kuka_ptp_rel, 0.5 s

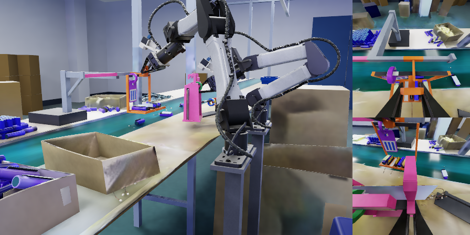R joints -8 30 18 -17 -19 -10, 252 -199 145, 86 21 -47, 24 -97 -1, 8. L joints -44 113 102 -32 -34 -28, 448 -79 228, 82 -2 -57, -2 -100 0, 34. Camera -165 1025 258, 39 -90 -18, -92 -39 0

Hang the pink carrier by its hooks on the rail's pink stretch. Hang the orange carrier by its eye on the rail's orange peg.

R: GRIP(0.0)
L: GRIP(0.0)
